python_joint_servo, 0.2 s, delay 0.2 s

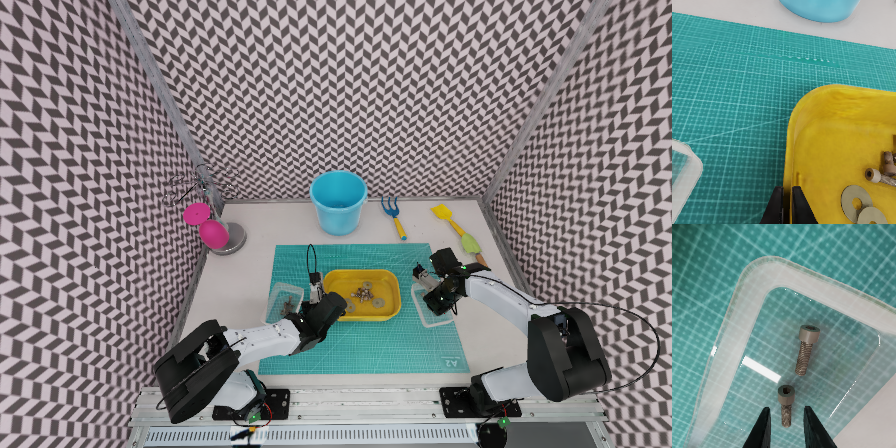R joints 15 85 50 -46 -2 -20, 255 -231 38, 11 7 -99, 58 -82 1, 23. L joints -51 81 31 2 -36 -44, 279 116 63, 78 -5 -62, 5 -99 15, 7. Camera -87 66 882, 63 1 -78, -1 -100 -2
right.servo_j([0.254, 1.489, 0.867, -0.809, -0.037, -0.354])
right.gripper.move(0.023)
left.servo_j([-0.889, 1.415, 0.536, 0.039, -0.629, -0.765])
left.gripper.move(0.007)

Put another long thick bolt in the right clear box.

right.servo_j([0.289, 1.484, 1.169, -1.135, -0.071, -0.455])
right.gripper.move(0.022)
left.gripper.move(0.002)
